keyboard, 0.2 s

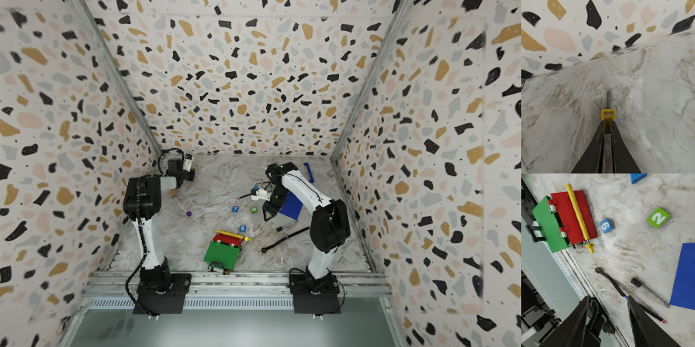R 61 724 370, -28 91 -29, 48 40 79, 51. L -382 834 714, 8 57 82, 97 15 -20, 11. Camera 872, 3 76 64, 100 -4 0

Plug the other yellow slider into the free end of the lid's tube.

R> d3 r7 w1 i2 e1 l1 L> d22 r2 s2 i1 e5 j1 x11
